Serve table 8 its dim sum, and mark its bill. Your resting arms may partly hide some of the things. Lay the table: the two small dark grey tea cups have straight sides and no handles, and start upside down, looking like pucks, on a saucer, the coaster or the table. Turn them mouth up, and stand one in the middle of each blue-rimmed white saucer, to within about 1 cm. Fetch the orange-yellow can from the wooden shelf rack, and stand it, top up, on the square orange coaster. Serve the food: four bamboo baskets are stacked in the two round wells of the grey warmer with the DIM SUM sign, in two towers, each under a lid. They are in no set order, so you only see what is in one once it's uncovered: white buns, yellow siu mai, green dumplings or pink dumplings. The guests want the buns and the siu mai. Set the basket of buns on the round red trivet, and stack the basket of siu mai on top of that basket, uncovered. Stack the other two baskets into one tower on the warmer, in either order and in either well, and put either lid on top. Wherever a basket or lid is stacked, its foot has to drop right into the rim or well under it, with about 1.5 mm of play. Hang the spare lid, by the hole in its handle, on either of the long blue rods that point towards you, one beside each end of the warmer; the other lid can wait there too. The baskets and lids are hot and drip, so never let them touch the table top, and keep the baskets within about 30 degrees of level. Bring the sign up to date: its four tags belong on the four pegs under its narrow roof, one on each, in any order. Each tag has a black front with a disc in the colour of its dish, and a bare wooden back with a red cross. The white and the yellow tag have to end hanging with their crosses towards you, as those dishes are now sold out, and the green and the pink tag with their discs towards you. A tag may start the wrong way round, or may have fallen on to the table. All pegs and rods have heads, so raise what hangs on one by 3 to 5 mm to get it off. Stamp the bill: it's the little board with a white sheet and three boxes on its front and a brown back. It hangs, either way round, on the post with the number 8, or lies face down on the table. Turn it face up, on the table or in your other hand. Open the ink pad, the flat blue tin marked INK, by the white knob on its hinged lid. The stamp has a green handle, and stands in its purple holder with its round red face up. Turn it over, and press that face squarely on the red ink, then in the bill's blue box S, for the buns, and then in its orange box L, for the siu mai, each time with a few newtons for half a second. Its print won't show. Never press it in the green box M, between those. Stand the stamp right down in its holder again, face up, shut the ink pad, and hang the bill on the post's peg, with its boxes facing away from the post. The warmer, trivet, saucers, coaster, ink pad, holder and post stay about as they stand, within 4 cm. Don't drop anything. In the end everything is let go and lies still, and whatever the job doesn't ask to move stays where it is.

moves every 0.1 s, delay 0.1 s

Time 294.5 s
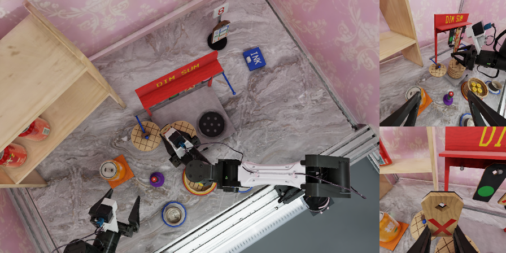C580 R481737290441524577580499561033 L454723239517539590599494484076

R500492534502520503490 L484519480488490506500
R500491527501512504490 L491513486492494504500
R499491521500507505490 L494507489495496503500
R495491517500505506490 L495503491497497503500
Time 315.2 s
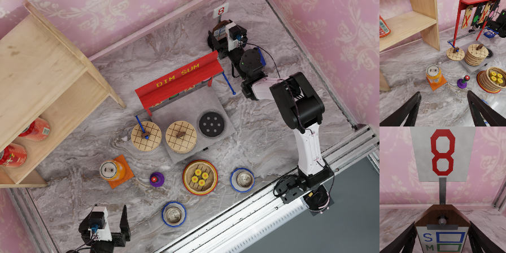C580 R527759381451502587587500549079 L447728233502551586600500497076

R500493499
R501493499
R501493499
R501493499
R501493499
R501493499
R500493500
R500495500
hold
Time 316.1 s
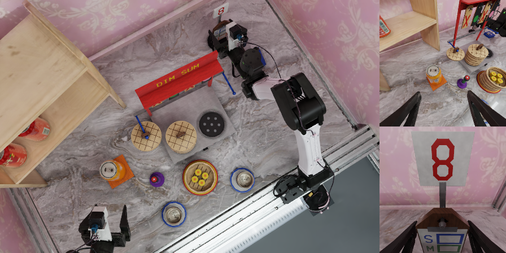C580 R527757381451502587587500549079 L447728233502551586600500497076

hold
hold
hold
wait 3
R500500500500500500472
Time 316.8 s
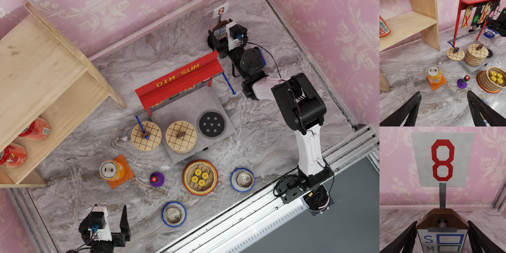C580 R527757381451503587587500549079 L447728233502551586600500497076

R500500500500500500472
R500500500500500500484
R500499500501499500488
R500499500501499500488
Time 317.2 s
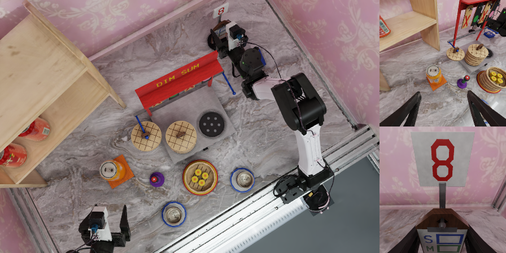C580 R527757381451503587587500549064 L447728233502551586600500497076

R500500500500499500488
R500497499
R501494498501500501490
R501494498
R500495499
R500496500
R499497500
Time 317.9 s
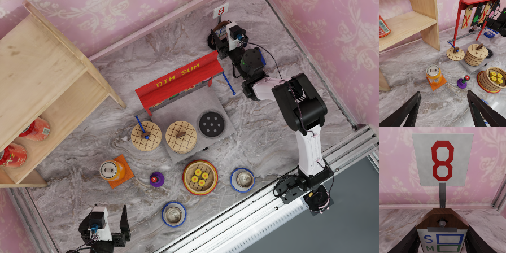C580 R527757380451503587587500549064 L447728233502551586600500497076

R499497500
R499497500
R499497500
R499497500
R499497500
R500497500
R500497500
R500497500
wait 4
R501498500
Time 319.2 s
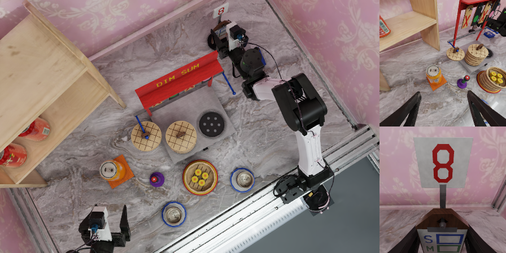C580 R527756380451502587587500549064 L447728233502551586600500497076

hold
hold
R500500500
R500501499
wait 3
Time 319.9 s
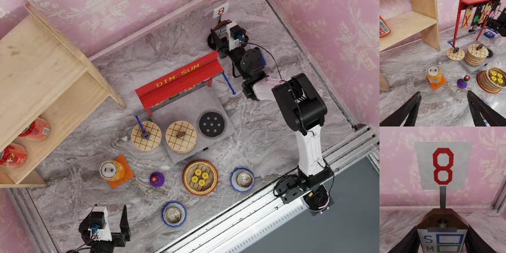C580 R527756380451501587587500549064 L447728233502551586600500497076

hold
R500502500
R500502500
R500502500
R500502500
hold
R500501500
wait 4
R500502499
R501503499
R501502500
hold
hold
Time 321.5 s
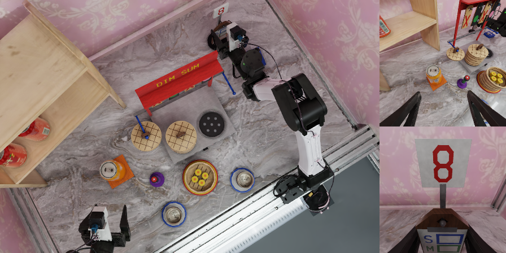C580 R527757380451502587587500549064 L447728233502551586600500497076

R500499500
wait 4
R501499498499500500490
R502499495
R502499496
R501497497
R500497499
R500497499
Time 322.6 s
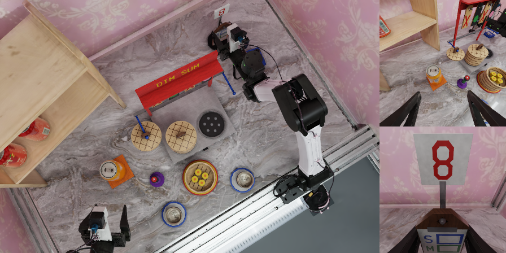C580 R528757379451502587587500549064 L447728233502551586600500497076

R500497499
R500497499
R500497499
R500497499
R500497500
R500498500
hold
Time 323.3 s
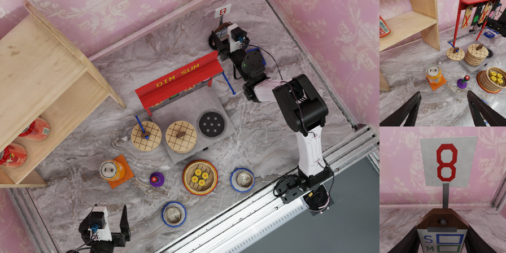C580 R528757379451502587587500549064 L447728233502551586600500497076

hold
hold
R502499497499500499490
R504500493
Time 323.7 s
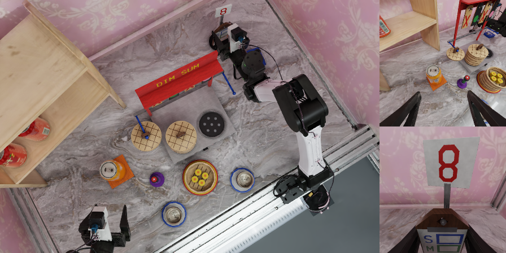C580 R528756379451502587587500549064 L447728233502551586600500497076

R504500494
R502500497
hold
hold
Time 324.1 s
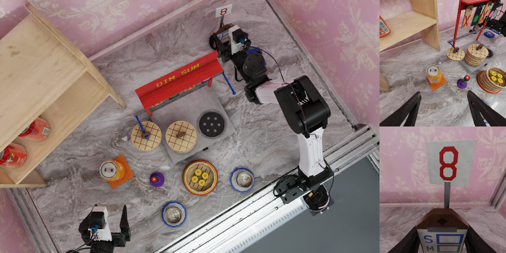C580 R529756377451504587587500549064 L447728233502551586600500497076

hold
R501500498499500499490
R501500497
R501500497
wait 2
R499502500
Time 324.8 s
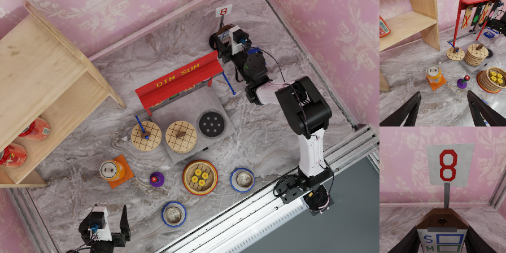C580 R529756376451504587587500549064 L447728233502551586600500497076

R499502500
R500502500
hold
R499502500
R500502500
R500502500
R500502500
R500502500
R499502500
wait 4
R503495493
R507490487
R514481479499499499490
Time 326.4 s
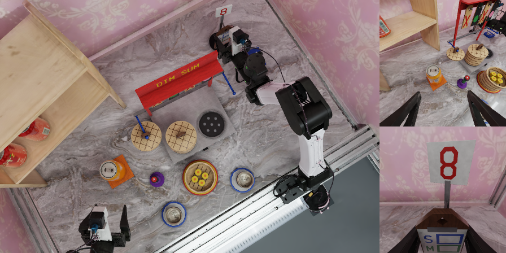C580 R530756374451506587587500549064 L447728233502551586600500497076

R518474475498498498490
R522482474490497491490
R523494474482496485490
R524506478476496480490
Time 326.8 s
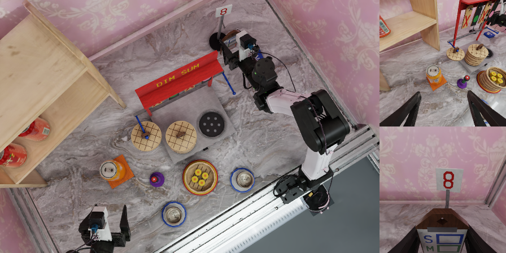C580 R535744365449510585586499551064 L447728233502551586600500497076

R525517480472496478490
R525532477468495475490
R525536474466495474490
R528539469464495472490
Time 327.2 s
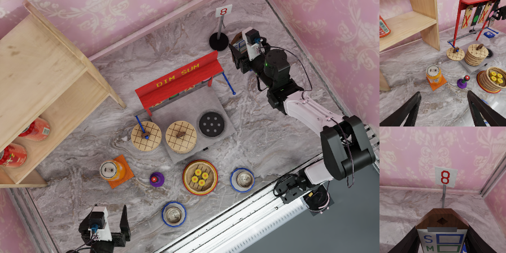C580 R542744358452543576583495555064 L447728233502551586600500497076

R531539464463494472490
R536548460460494469490
R542556456457495467490
R544559451455494465490
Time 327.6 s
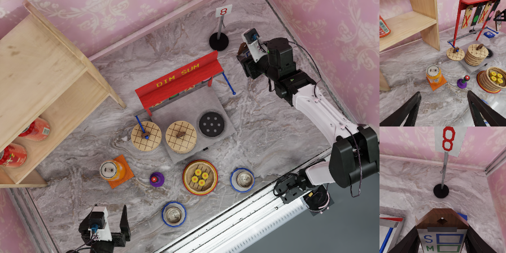C580 R549749351462572558579493561064 L447728233502551586600500497076

R546564448454494464490
R548564443453493464490
R549560439453493465490
R541553449463495473490
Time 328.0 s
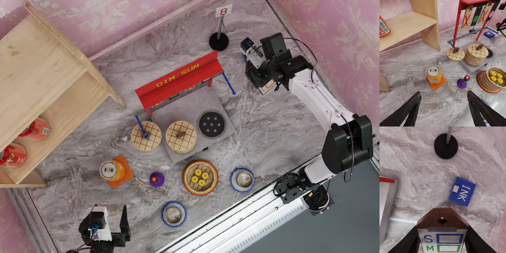C580 R560767337489598518573496569064 L447728233502551586600500497076

R532547459472496480490
R523535472482497488490
R516528481488498492490
R512525487491499494490
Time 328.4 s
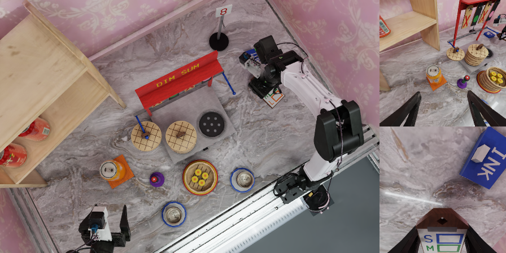C580 R564774331498600505571498571064 L447728233502551586600500497076

R510524490492500495490
R509522491492500496490
R509518492493500496490
R508515492493500496490
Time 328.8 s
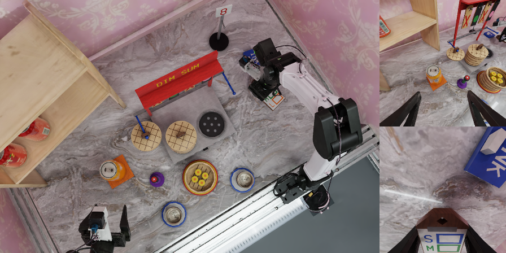C580 R564776331499600504570498571064 L447728233502551586600500497076

R508514492493500496490
R509514491493500496490
R508514491493500497490
R508514491493500497490
R509514491493500496490
R509514491493500496490
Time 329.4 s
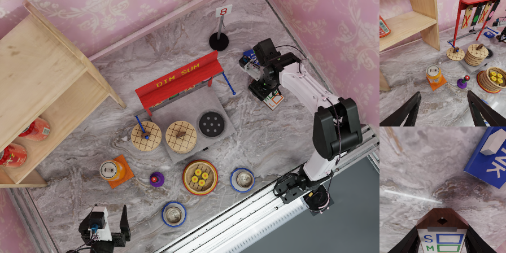C580 R564776331499600504570498571064 L447728233502551586600500497076

R509514491493500496490
R509514491493500496490
R509514491493500496490
R509514491493500496490
R509514491493500496490
R509514491493500497490
R508512491493500497490
R506507494495500498490
R504503495497500499490
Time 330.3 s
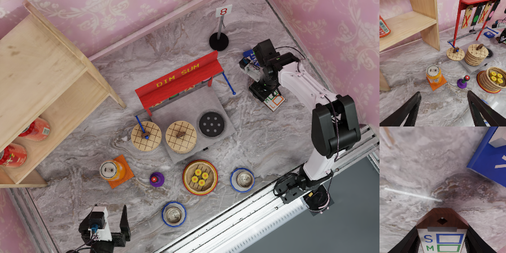C580 R565779330500600501570499571064 L447728233502551586600500497076

R503503495497500499490
R503503495497500499490
R503503495497500499490
R503503495497500499490
R503503495497500499490
R503503495497500499490
R503502496497500499490
R503502497
R502501498
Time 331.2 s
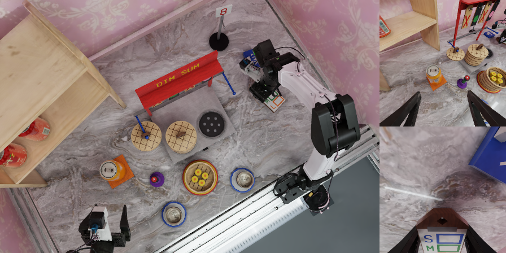C580 R566780329501600499570500571064 L447728233502551586600500497076

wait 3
R499507502501500500490
R498514504
R498516504
R497515505
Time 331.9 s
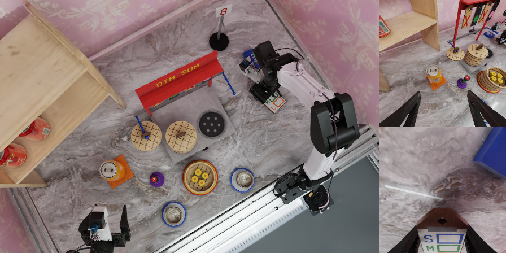C580 R567783328502600497570501571064 L447728233502551586600500497076

R497510506503500501490
R497508507504500502490
R497506507504500502490
R497504506503500501490
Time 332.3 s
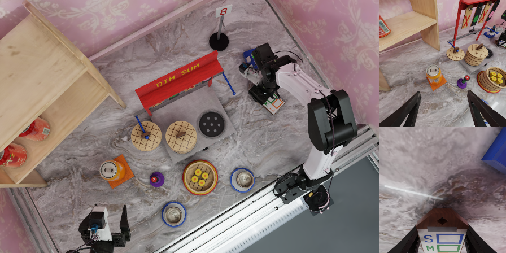C580 R567786328502600498570500571064 L447728233502551586600500497076

R498501504502500501518
R499500502501500500518
R499499502501500500514
R499499502
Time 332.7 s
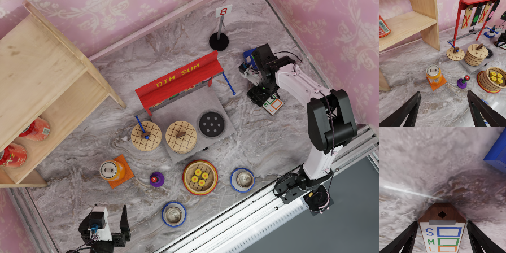C580 R567787328502600498570500571080 L447728233502551586600500497076

R496476506503500502500
R495454510505501503500
R491448515515505510490
R489448519526510518490
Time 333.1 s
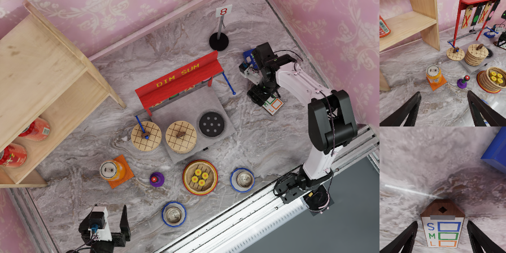C580 R566781330501600500570499571077 L447728233502551586600500497076

R489462520532514523483
R486476525535516526489
R481482535538517528484
R478479542542517530489
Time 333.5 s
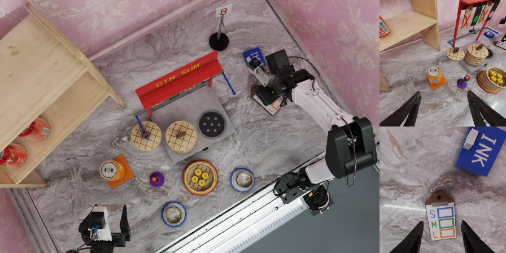C580 R567776329486596526579495561057 L447728233502551586600500497076

R477471547544517530484
R477463549546516529490
R478462550544515528489
R480464549542514526493
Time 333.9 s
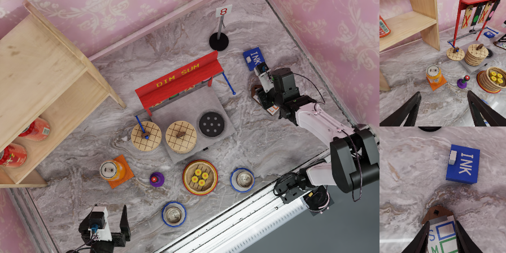C580 R565779334476579556589495546039 L447728233502551586600500497076

R479466550536512522491
R479471550530509519494
R481469544524506515500
R484468536520504512500
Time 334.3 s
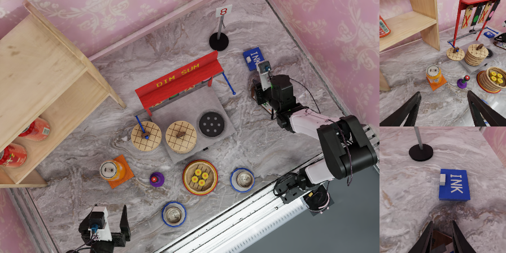C580 R563781343473564572593497537031 L447728233502551586600500497076

R485468531516503510500
R485470529514502508500
R487473523512501507500
R489476518511501506500
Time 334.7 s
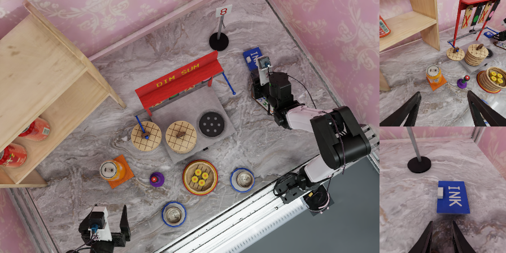C580 R561779348472559576593498535031 L447728233502551586600500497076

R491477514510501506500
R491477514509501506500
R491477513509501506500
R491478513509501506500
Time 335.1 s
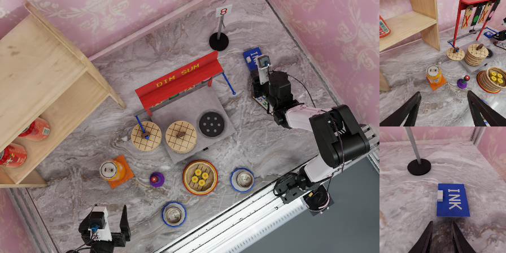C580 R561779348473558577594498535031 L447728233502551586600500497076

R491478513509501505500
R491478513509501505500
R491478513509501505500
R491478512509500505500
R491478512509500506500
R490478512508500506500
R490478512508500506500
R491478512508500505500
R491478512508500505500
R490478512508500505500
R491478512508500505500
R491478512508500505500
R491479512508500505500
R491479512508500505500
R491479512508500505500
R491479512508500505500
R491479512508500505500
R491480511508500505500
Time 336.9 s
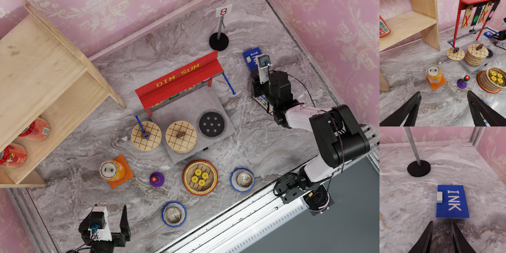C580 R560778349472556578594498535031 L447728233502551586600500497076

R493484508506500504500
R495490504504500503500
R497494504502500502500
R497496505
